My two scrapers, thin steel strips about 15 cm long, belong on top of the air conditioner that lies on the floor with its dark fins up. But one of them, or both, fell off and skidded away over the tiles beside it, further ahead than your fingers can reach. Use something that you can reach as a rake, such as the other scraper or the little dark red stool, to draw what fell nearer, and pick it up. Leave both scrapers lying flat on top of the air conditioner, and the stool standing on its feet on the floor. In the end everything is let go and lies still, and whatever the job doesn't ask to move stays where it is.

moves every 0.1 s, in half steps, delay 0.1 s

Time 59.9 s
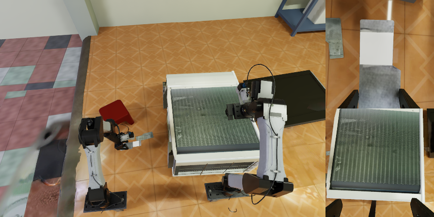C556 R579667355495586550600500510092 L432784364548587494517484403055

L514476499501498494500
L514476501503498494500
L514476503503498494500
L514476501503498494500
L514476501503498494500
L514476499503498494500
L514476499503498494500
L514476499501498494500
L514474501503498494500
L514476503503498494500
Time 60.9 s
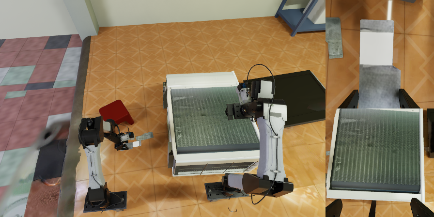C556 R579667355495586550600500510092 L432784364548587494517484403055

L544442504501496492500
L576408506499494490500
L599376512503490486500
L610352523508488483500
L606348523508484481500
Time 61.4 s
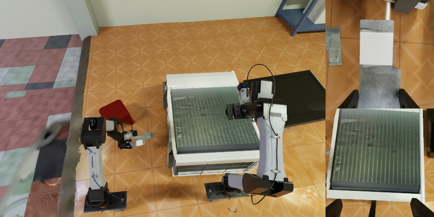C556 R579667355495586550600500510092 L441776364550587494518483403055

L603354515504482480500
L604360505502482480500
L609362499500482480500
L613366495498484482500
